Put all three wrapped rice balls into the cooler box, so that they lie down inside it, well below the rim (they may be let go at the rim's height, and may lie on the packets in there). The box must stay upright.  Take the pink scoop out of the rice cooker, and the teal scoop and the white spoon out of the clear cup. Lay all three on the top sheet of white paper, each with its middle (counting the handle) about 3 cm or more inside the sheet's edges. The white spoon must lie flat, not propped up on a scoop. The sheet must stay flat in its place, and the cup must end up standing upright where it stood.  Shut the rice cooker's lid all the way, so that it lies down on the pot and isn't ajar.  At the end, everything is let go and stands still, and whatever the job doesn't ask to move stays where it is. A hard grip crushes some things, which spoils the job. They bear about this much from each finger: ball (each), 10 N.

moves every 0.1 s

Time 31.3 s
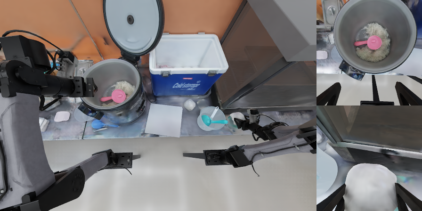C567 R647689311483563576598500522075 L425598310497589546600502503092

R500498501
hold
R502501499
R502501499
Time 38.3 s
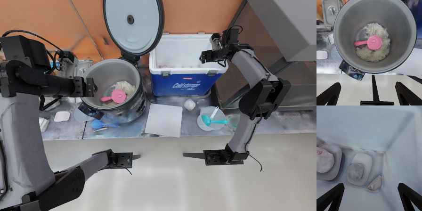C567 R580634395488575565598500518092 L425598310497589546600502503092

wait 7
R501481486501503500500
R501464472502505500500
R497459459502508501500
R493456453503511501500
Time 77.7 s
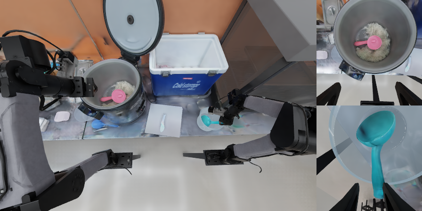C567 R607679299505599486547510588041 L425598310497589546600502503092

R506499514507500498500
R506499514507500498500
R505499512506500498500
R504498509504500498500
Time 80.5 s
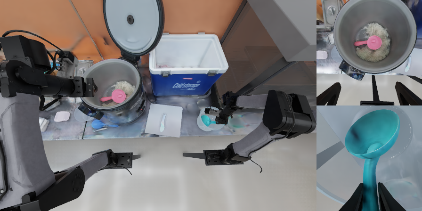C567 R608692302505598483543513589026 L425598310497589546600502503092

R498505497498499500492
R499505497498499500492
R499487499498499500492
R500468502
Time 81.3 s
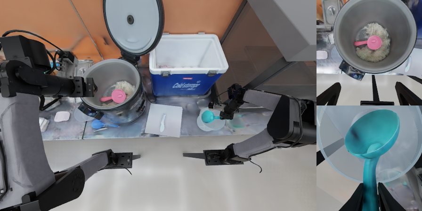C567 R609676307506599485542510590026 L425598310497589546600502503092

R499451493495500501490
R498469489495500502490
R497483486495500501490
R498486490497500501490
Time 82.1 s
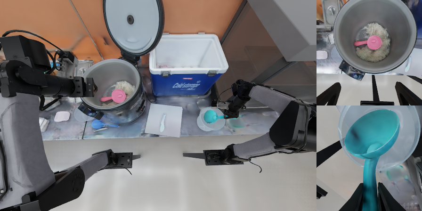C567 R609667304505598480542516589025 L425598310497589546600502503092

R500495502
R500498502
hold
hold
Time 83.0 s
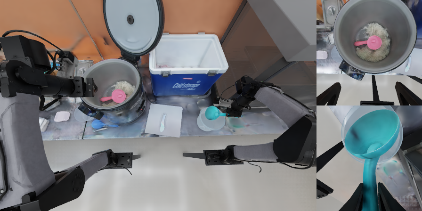C567 R605656305508599493548503588025 L425598310497589546600502503092

R461482502514520497490
R458495504513521499490
R468504503510520500490
R469512507511520500490
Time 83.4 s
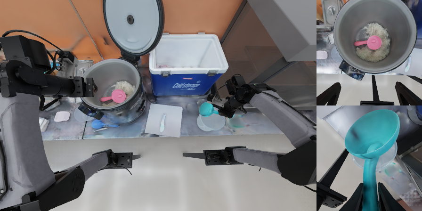C567 R593651305509600502557493582025 L425598310497589546600502503092

R467516513515521500490
R466517517516519500490
R466520519518520501490
R468522523520521501490
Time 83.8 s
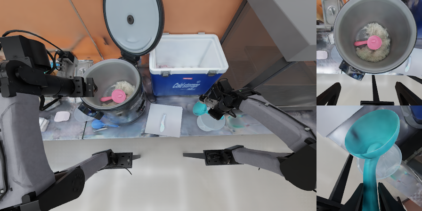C567 R581656305509599511568486572025 L425598310497589546600502503092

R468524522520520501490
R468527523520521501490
R468531523520521501490
R471532521518520501490
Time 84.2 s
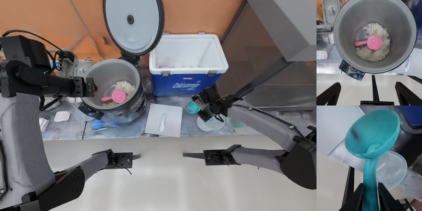C567 R570663307512597522576477561025 L425598310497589546600502503092

R471533519519520502490
R471533519521521502490
R473531517520519502490
R472532514521519503490
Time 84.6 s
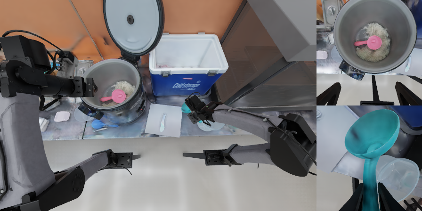C567 R560672308516594531583470548025 L425598310497589546600502503092

R471532513522520503490
R474530511521519503490
R473530508522519504490
R472528507524519505490
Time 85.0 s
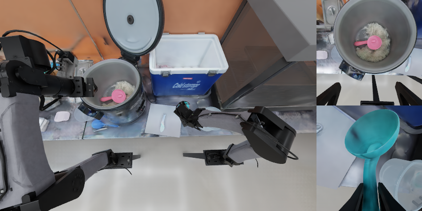C567 R551682306520589541587465533025 L425598310497589546600502503092

R474525506523518505490
R472524504523518505490
R468522505525518507490
R470519506524516507490
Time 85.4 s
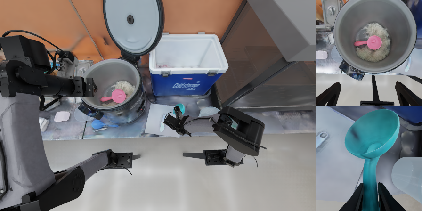C567 R542690303524583551591462519025 L425598310497589546600502503092

R473522502525516506490
R477524499525518506490
R480524499524516505490
R489525498522514503490
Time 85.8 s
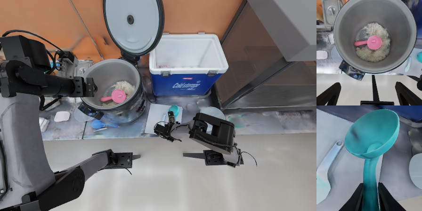C567 R532697302526576560594465504025 L425598310497589546600502503092

R500523501520513501490
R505522502518512499490
R507519501516509499490
R508513501513507498490
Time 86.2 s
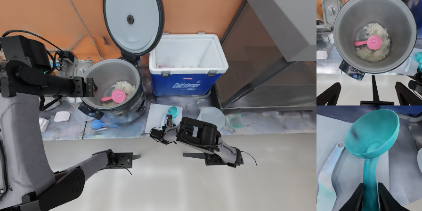C567 R528704301530569566594469489025 L425598310497589546600502503092

R510511502511504498490
R511511503509503497490
R512513502508502496490
R511514502507501496490
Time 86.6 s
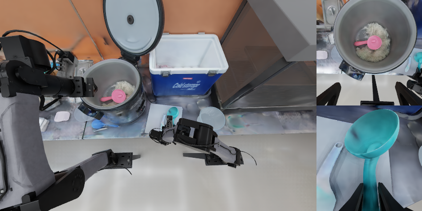C567 R528706301532567567594470485025 L425598310497589546600502503092

R510514502507501496490
R509514502507500497490
R508513502507500497490
R508510502507500497490
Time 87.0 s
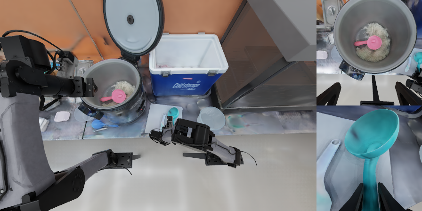C567 R529709301534567567594468485025 L425598310497589546600502503092

R507508503507500498490
R506506503507500499490
R507506503507500498490
R507506503507500498490
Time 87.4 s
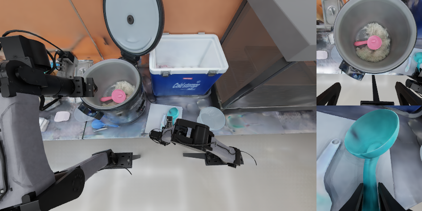C567 R529709301534566567593468484025 L425598310497589546600502503092

R507506503507500498490
R506505502506500499518
R504502502505500500518
R502500501503500500513
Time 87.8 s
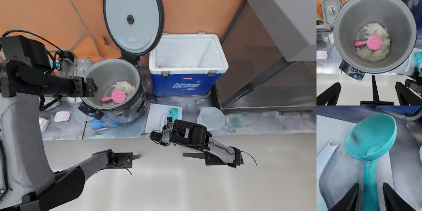C567 R530710302534562571593469482042 L425598310497589546600502503092

R503501500
R504502498
R504502498
R504502498
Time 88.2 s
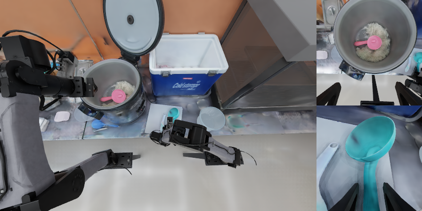C567 R530710302534561571593469482042 L425598310497589546600502503092

R503502498
R502501498
hold
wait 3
R496487495499499501500 L499511507497501500500
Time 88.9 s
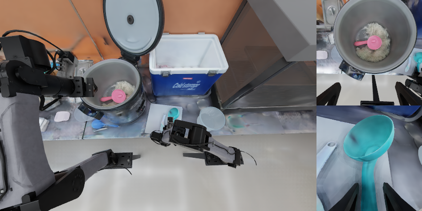C567 R531711301535561571593468482042 L425598310497589546600502503092

R493473490499498502500 L497523515495502499500
R490459487500498503500 L496534522492502499500
R486459491500499505500 L497530521493502499500
R484455502502498509500 L497528523495503500500
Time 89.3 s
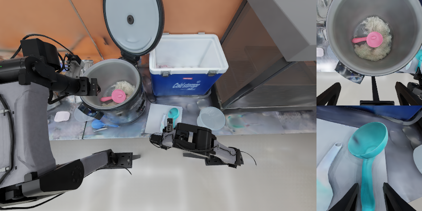C567 R529703298531561573594470485042 L424606314499592538600500502092

R488455511502496510500 L496528524496504501500
R488451515503494511500 L496535526494504500500
R480449525504492514500 L496539528493505500483
R476449532505492516500 L497540527493505500483
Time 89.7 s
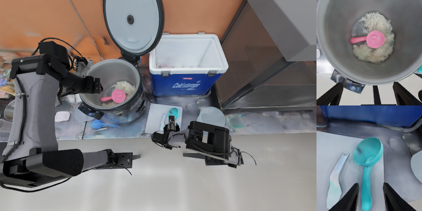C567 R528692300522562575597477490042 L423616320501595531600499500080

R478451536506492515500 L499538526494505500491
R480460529505493512500 L500528520496504500500
R479460529505492513500 L500530520495504500482
R479457529505492513500 L500533520494505500482
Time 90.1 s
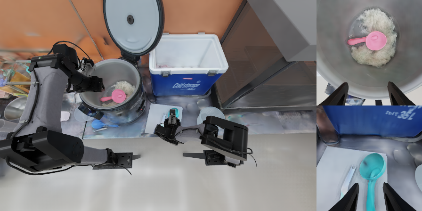C567 R526682308513561578599485495042 L422625326503597526600498498062

R480451534506492515500 L500539522493505500491
R479456529506493514500 L501532518494504500500
R480454529506492515509 L499530518495504501485
R481453528507490515509 L498531519495505501485
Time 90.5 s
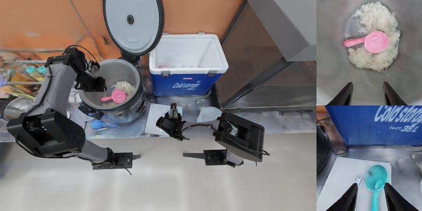C567 R524674314505560580600493499046 L422634331504598519600496496051

R483447532507490516500 L496537522494505501492
R482451528507492515500 L497529519496505501500
R480448528508491516510 L495526518497505501500
R481447528509489516510 L493525518498505501500
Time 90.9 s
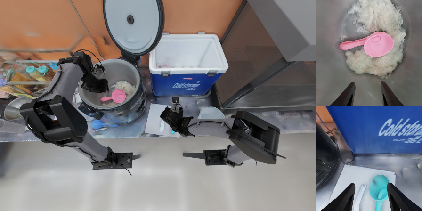C567 R523665321494558582600501506057 L421645336506599512600495493044

R483441531510488517505 L491531520497505500500
R484443528510490517500 L492529515496504500500
R483441527511489517511 L495532512497504499500
R483439527511488517511 L495532511499503498500
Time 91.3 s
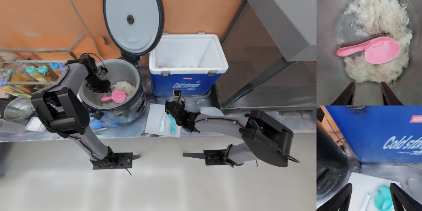C567 R522656328484554583599510513067 L420655340507599509599494489044

R484433530512487518506 L495538511499503497500
R485436527512489517500 L496536507499502496500
R482432528514487518510 L499528502498502496500
R480427530515486519510 L501517499498501497500
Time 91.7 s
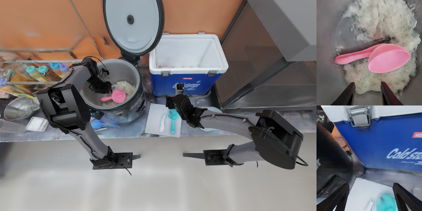C567 R522650334474551582597517520077 L418662343508599509599493488044

R481432526515489517506 L502510499498501497500
R480423528517488519500 L502510497498501497500
R480430521515490517500 L502510496497501497500
R483434519515492516500 L502510496497501497500
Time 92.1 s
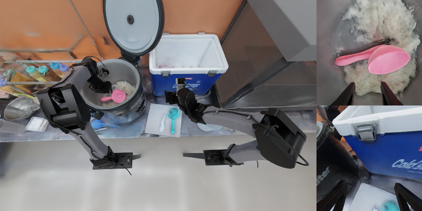C567 R521644339466547582594523526080 L418662343508599510599493488044

R484427525516491517510 L502509496497501497500
R485431522516492516510 L501506496
R485422530518490518506 L501502497
R486430522516491516500 L501500498
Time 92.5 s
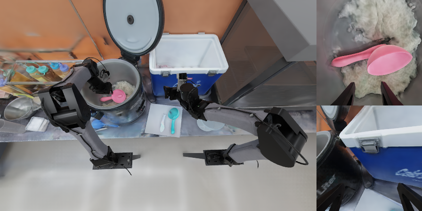C567 R520638343460542581591528531090 L418664343511599508599491487044

R485426527517489517500 L501500498
R486433521516491515500
R484429528518489516500
R483429534518488517500
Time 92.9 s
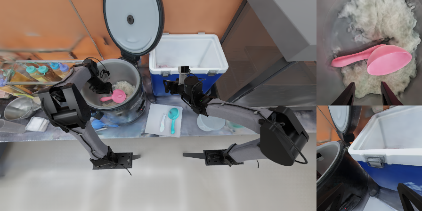C567 R518630349452534581587534537090 L418664343511599508599490487044

R482428541519486518500
R485437532517488516500
R484440530518487515500
R482439531518486516500
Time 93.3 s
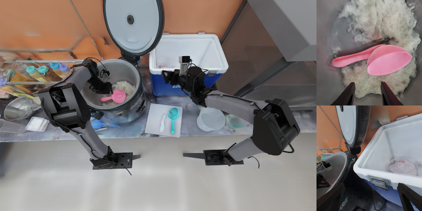C567 R515623359444525579580540545090 L418664343511599508599490487044

R481435539519485518500
R487439531518487516500
R487440530518487517500
R486442530518486518500
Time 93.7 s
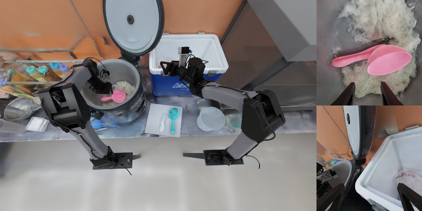C567 R513618369436516576573544552090 L418664343511599508599490487044

R486442535519486519500
R491446528518487516500
R494448521517488515500
R495448516517489514500
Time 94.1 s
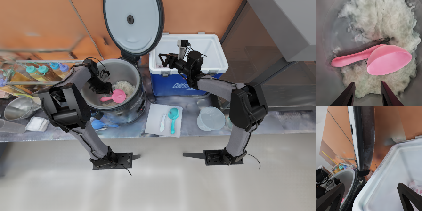C567 R509615381429504570562550561090 L419664343511599508599490487044

R496449514517490513500
R498454512517491512500
R500457509516492510500
R501458507515493510500
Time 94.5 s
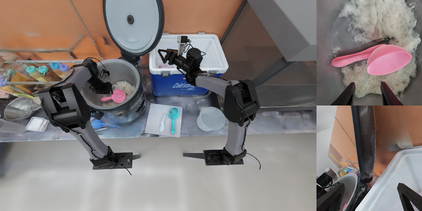C567 R508612385426496567556552565090 L419664343511599508599490487044

R501458506515493509500
R501457506515493509500
R502458506515494508500
R504461504514495507500
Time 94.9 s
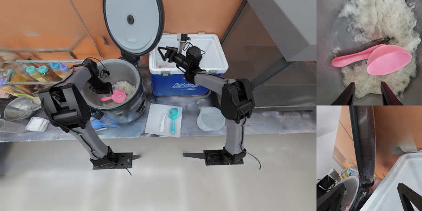C567 R507611388424491564551552568090 L419664343511599508599490487044

R504463501514495506500
R504463499513496506500
R504464498513496505500
R504464498513497505500
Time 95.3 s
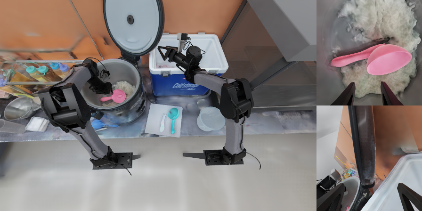C567 R507610389423490563550552569090 L419664343511599508599490487044

R504464498513497505500
R505468499512498504500
R504477498509499503500
R501488498505499502500
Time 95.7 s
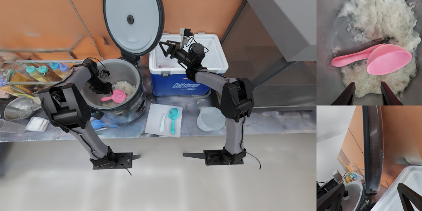C567 R508602389422481560547547575090 L419664342511599508599490487044

R499495498
R499498499
hold
hold
